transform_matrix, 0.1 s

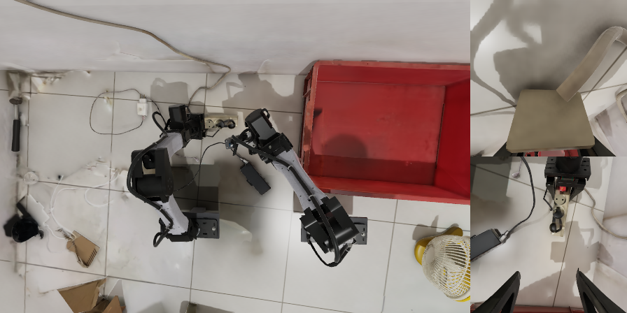R 342 43 188, 11 46 -88, 97 14 19, 67. L 393 233 27, 26 -32 -91, 96 3 26, 51. Camera 349 -30 1201, -8 12 -99, 0 -99 -12
right matrix: -0.210 0.972 0.109 0.342 0.877 0.138 0.460 0.043 0.432 0.192 -0.881 0.188; gripper: 0.067
left matrix: 0.059 0.964 0.258 0.393 0.947 0.028 -0.320 0.233 -0.316 0.263 -0.912 0.027; gripper: 0.051

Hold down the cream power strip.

right matrix: -0.353 0.934 0.058 0.349 0.825 0.282 0.489 0.075 0.440 0.221 -0.870 0.168
left matrix: 0.025 0.969 0.246 0.372 0.944 0.058 -0.325 0.217 -0.329 0.240 -0.913 0.032; gripper: 0.010
